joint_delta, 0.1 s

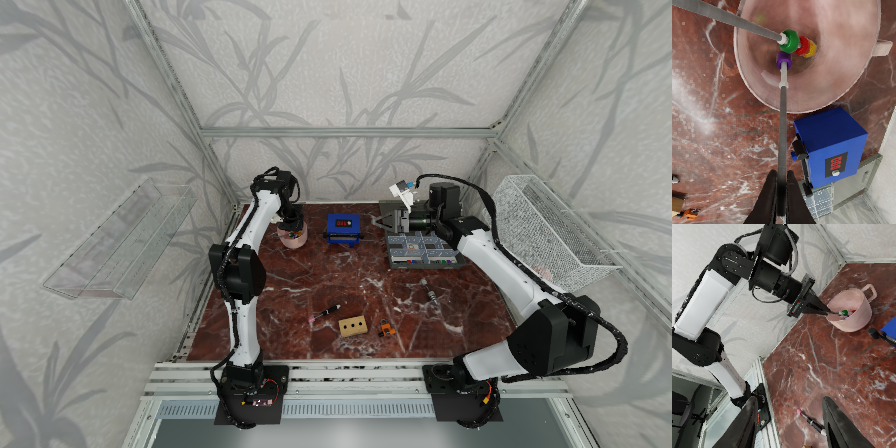R joints 14 90 79 -19 -62 20, 358 -61 316, 18 96 -23, 64 -29 -71, 43. L joints -10 124 124 -76 11 -85, 459 195 162, 20 -23 -95, 94 -23 25, 5. Camera -45 55 798, 63 1 -77, 0 -100 -1

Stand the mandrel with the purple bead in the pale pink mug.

R500500500500500500501 L499485485497515496495
